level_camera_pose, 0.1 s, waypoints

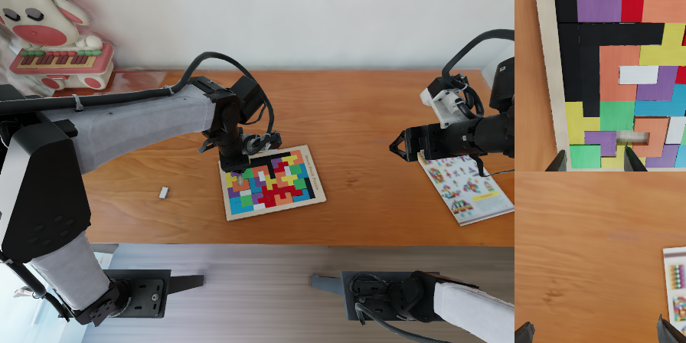R 344 406 252, -8 89 44, 99 1 17, 92. L -51 514 262, 12 99 3, 19 1 -98, 40. Camera 558, 0 91 42, 100 0 0
R586602313492589544599501517092 L487629315512599503519501402040

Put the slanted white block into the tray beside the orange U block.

R586602313492589544599501517091 L487629315511599503520501402040
